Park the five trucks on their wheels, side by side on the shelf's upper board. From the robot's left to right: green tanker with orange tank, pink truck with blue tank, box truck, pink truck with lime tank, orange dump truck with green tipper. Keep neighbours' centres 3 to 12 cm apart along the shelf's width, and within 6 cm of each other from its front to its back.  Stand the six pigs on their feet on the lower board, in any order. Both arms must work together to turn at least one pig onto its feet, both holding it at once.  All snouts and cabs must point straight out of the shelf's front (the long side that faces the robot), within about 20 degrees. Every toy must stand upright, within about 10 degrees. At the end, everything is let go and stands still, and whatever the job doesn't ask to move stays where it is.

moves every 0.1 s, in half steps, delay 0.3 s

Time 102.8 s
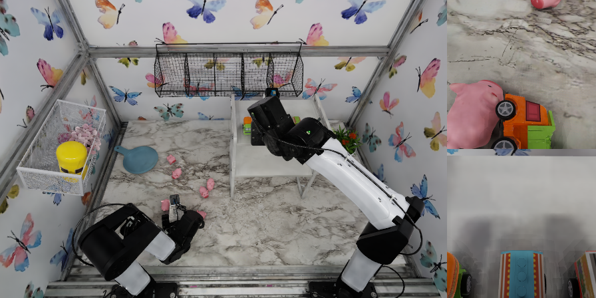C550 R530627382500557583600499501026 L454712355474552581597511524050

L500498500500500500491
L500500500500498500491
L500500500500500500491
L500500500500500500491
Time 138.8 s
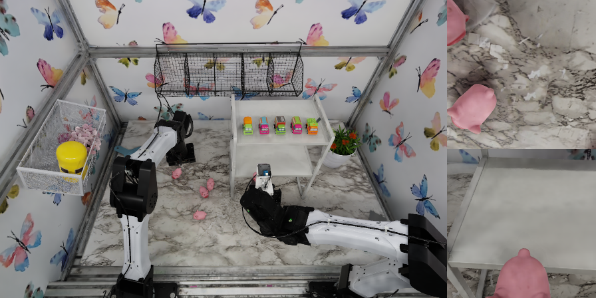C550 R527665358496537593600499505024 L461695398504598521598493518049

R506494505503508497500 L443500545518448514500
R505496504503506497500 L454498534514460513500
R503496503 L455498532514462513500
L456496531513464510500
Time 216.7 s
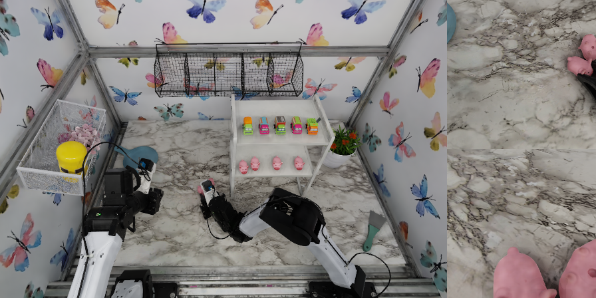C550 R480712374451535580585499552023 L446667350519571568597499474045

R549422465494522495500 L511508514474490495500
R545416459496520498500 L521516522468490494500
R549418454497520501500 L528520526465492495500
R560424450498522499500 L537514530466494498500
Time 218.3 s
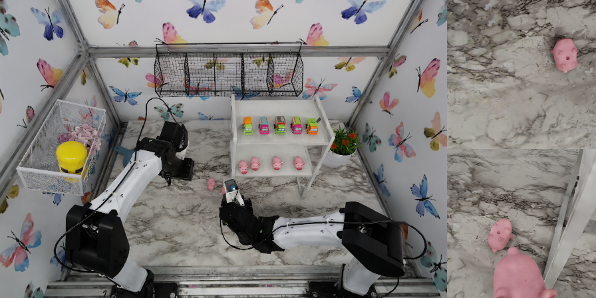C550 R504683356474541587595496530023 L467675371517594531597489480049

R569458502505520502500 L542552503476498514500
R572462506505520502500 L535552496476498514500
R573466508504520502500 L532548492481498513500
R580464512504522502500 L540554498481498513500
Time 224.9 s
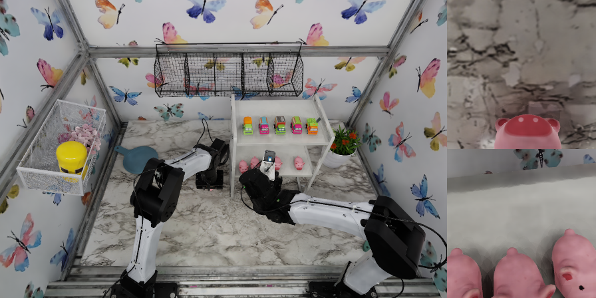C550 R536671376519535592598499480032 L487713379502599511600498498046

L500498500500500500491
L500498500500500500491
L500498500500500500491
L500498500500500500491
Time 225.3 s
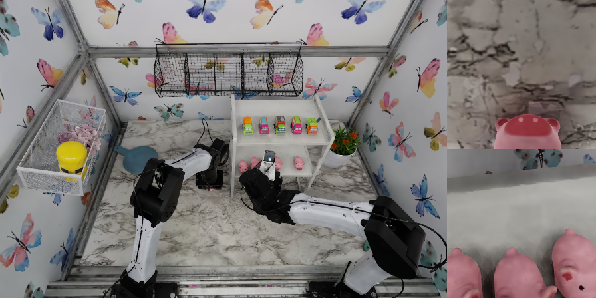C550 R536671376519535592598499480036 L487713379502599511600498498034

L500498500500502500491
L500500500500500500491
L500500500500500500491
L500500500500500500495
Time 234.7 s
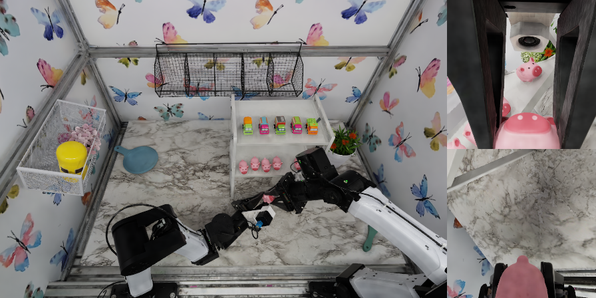C550 R533664343439575526553563443026 L533668346574493567556561444022

R500498500502500501495
R499498502502500501495
R499498502502500501506
hold
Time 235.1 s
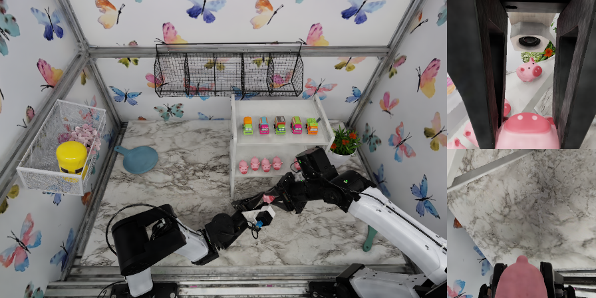C550 R533664343439575526553563443026 L533668346574493567556561444022

hold
L502500501500500500518
L502500501500500500518
L502500501500500500511
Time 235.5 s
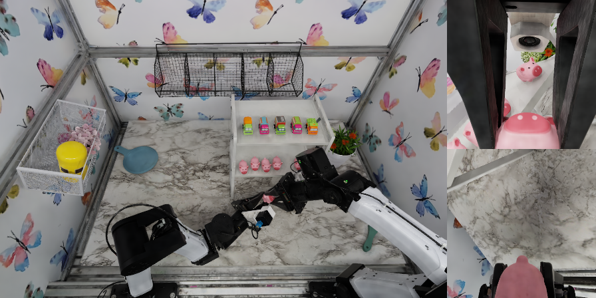C550 R533664343439575526553563443026 L533668346574493567556561444022

R502502496
R502502495
R502502495
R502502495 L491506491497498501500
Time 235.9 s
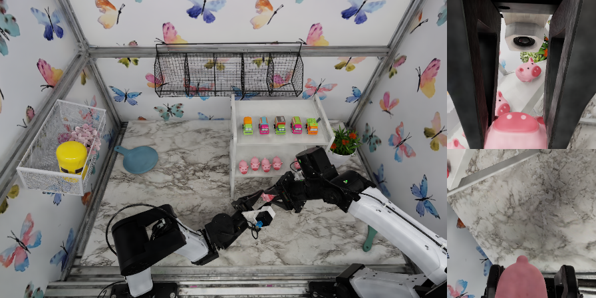C550 R533663344438574527552564444026 L533668346574493567556561444039

R502502495 L479514482497498503500
R513498501508498492500 L465526480491498509500
R521494512518498488500 L458532481487498514500
R526490525531496483500 L448524503482494516500
R527492532538494478500 L439520523476490515500
R527500534542494475500 L433510542472486514500
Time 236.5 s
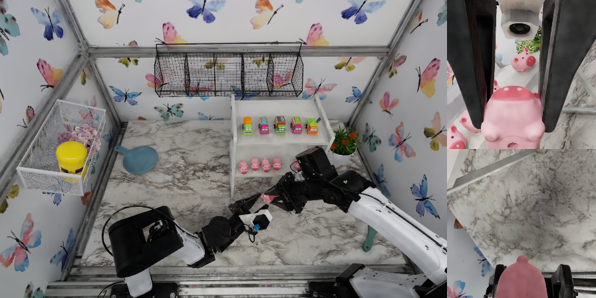C550 R533663344439575527553564444026 L530670344574497567554562442039

R523504537542494475500 L428508553470484513500
R517502531538494478500 L438514545473488512500
R513498534538494480500 L441512539472488509500
R513496534538494478500 L440502537473488508500
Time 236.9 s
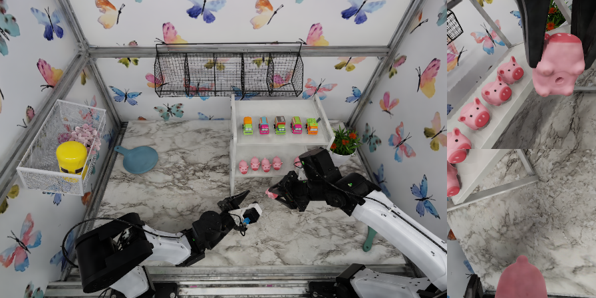C550 R537663346446575537561566456026 L520668347571505571554560441039

R513496534536494479500 L437488538474486504500
R513494534537494477500 L432480531474484499500
R513492534538494478500 L428486525471484500500
R514492532537496477500 L426490518471486500500
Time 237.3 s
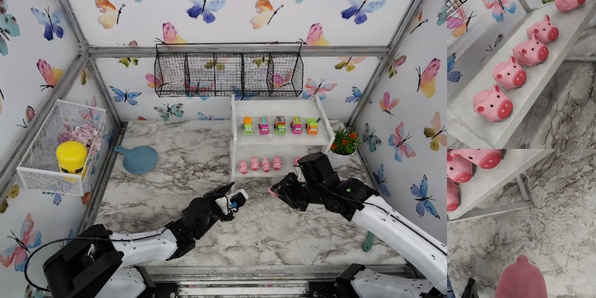C550 R539665349453575547569564467026 L509668355564516575557556440039

R514488532537496477500 L422490509471484500500
R514486532537498477500 L419492499470484498500
R516486533537498477500 L419492495471484496500
R517484530537498477500 L419492486469484495500
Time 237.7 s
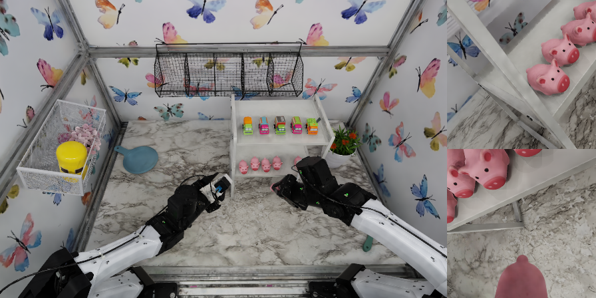C550 R541667352459572556577560479026 L496662359556523580564549441039

R519482530537500475500 L420494478470484493500
R517480530537500475500 L422494470470484493500
R517480530537500475500 L421498461471482491500
R520478529536502474500 L424500453469480491500
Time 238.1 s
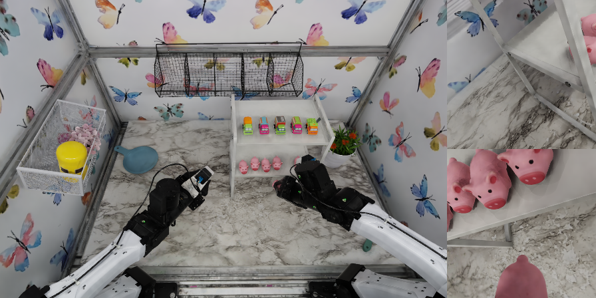C550 R544667355466568565584553488026 L482659359548530582571542443039

R521478527536502474500 L430504451469482491500
R520476524534504473500 L431496448473480488500
R521478522534504473500 L432490446478478486500
R520478520530504476500 L440488447482480486500
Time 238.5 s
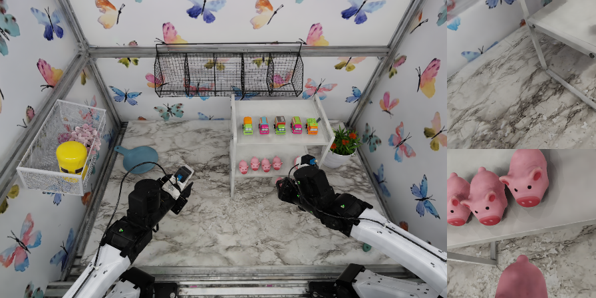C550 R546667357474563573590542496026 L469656354541536584579533448039

R523478517531504474500 L444486449483476484500
R523478517531506474500 L449486453482476481500
R520478513528506477500 L460494462481480483500
R522478514528506477500 L463496470481478483500
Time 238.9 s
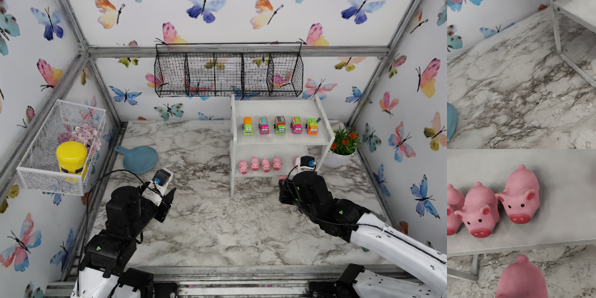C550 R549667358481556581595530501026 L458652346532539586587525456039

R523476512526506476500 L469494475481480483500
R524476511525508478500 L472492479484480482500
R517476510521506483500 L479492484489484486500
R516478509519506487500 L485496489489488486500
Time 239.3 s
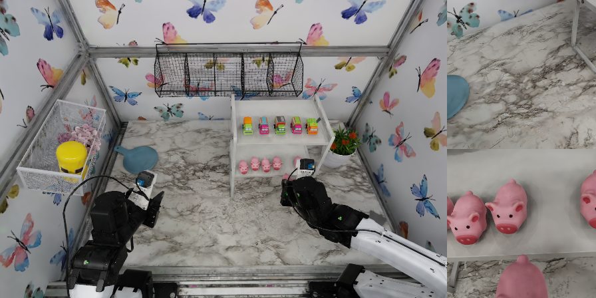C550 R551667359488549586598518503026 L450651341524543587593516466039

R515480507516506488500 L487496490490488489500
R513482506516506488500 L484490493492486488500
R514484504515506487500 L484490493492486488500
R514484504515506487500 L481490494492486488500
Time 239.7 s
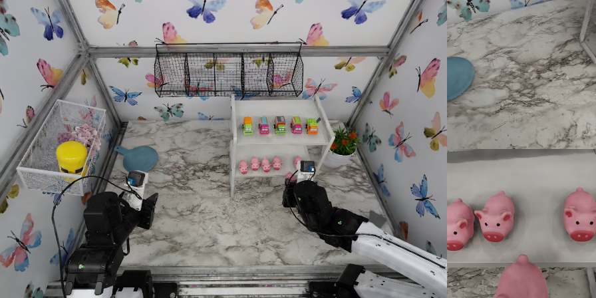C550 R554666359494543590600508503026 L446650339519547586596508475039

R514484504514506489500 L485492493491488490500
R511484505511506494500 L493494497494492493500
R508486506510506498500 L499496497496496494500
R504486506507504499500 L500496500
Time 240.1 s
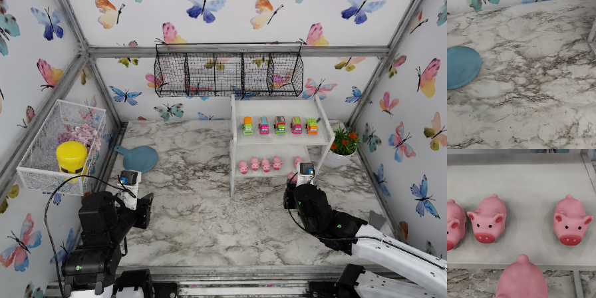C550 R555665359497539592600501503026 L444649338515549586598503481039

R502488505506504501500 L498494499
R502488505506502501500 L500494500
R502490505 L497494501
R500492504 L499496502
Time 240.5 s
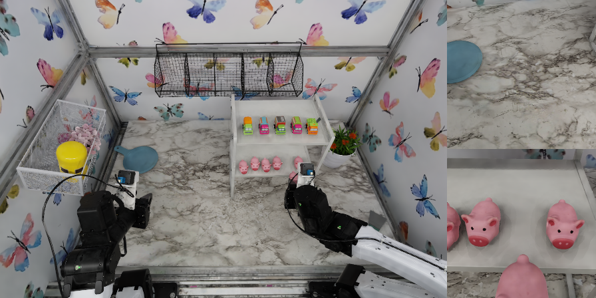C550 R556665359499537593600499501026 L443649338515550585598501482039

R501494503 L497498501
R502496501
hold
hold
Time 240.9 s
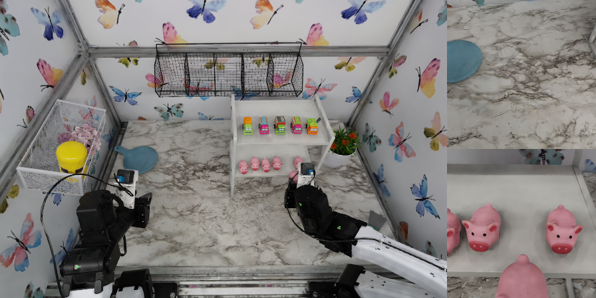C550 R556664359500535594600499501026 L443649338515550585599500483039

hold
R488494521503496503500
R474486543506490507500
R477494566506492507500
R481500572504494506500
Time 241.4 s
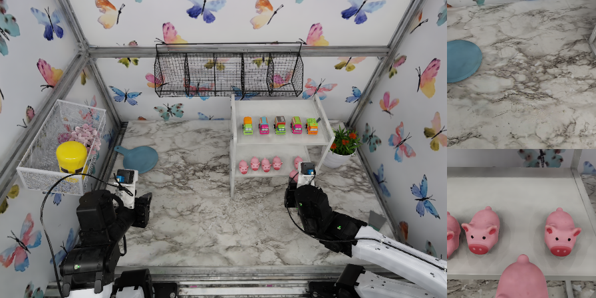C550 R556663359500534594600499501026 L443649338515550585599500483039

R483490558506494507500
R483486549506494507500
R483486543508494508500
R488494541505496504500
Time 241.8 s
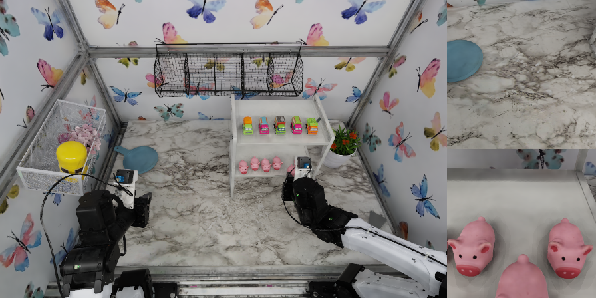C550 R556667367501535594600498500026 L443649338514550585599500484039

R488496532503496503500
R489496524
R489498519
R492502518501498503500
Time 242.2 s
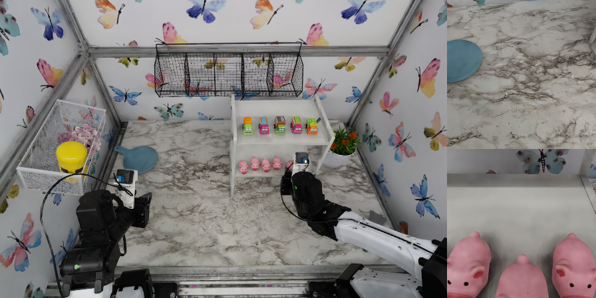C550 R556668373501535594600499500026 L443649338515550585599500483039

R491508516
R492514512
R495514511497498501500
R497512507
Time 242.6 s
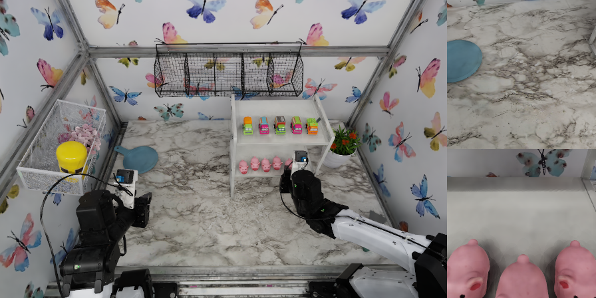C550 R556669374500534594600499500026 L443649338515550585599500483039

R498512505
R496512505
R496512505
R496512505
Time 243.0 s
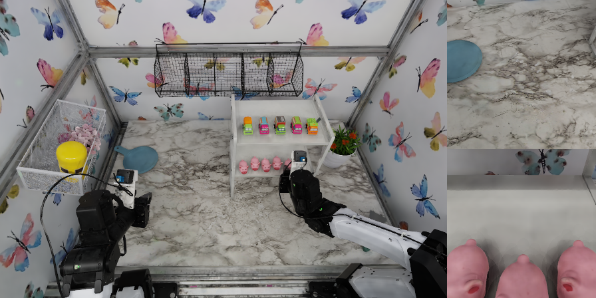C550 R556670375501534594600499499026 L443649338515550585599500483039

R496514505
R497512503
R497506501
hold
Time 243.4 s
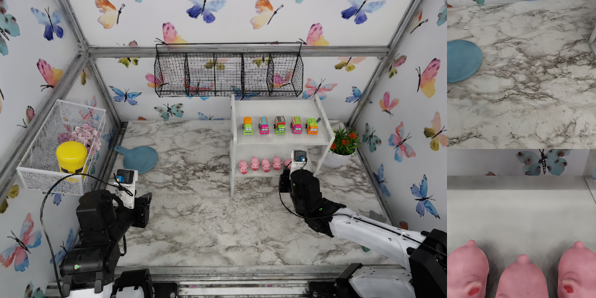C550 R556670376501534594600499500026 L443649338515550585599500483039

hold
R500500500500500500514
R500500500500500500511
R500500500500500500506
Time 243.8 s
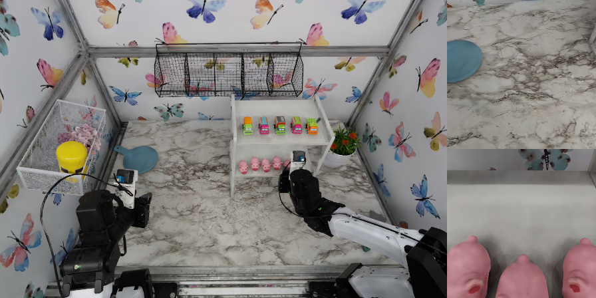C550 R556671376499535594600500501026 L443649338515550585599500483039

hold
hold
hold
R503506497499502497500
